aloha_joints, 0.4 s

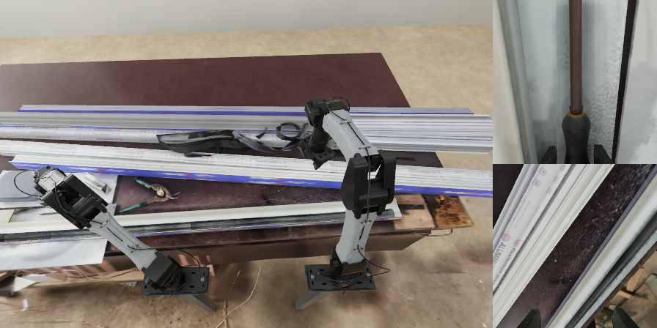R joints 8 110 99 -78 0 68, 360 -207 220, 0 0 -100, -86 -51 0, 56. L joints 55 150 121 -55 -5 -37, 286 694 29, -1 14 -99, 100 4 -1, 30. Camera -155 20 974, 56 1 -83, -2 -100 -2
[0.954, 2.626, 2.116, -0.955, -0.088, -0.649, 0.33, 0.139, 1.926, 1.721, -1.365, -0.006, 1.183, 0.61]

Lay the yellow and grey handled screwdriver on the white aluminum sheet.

[0.953, 2.542, 2.202, -1.059, -0.086, -0.645, 0.32, 0.139, 1.926, 1.721, -1.365, -0.006, 1.183, 0.61]
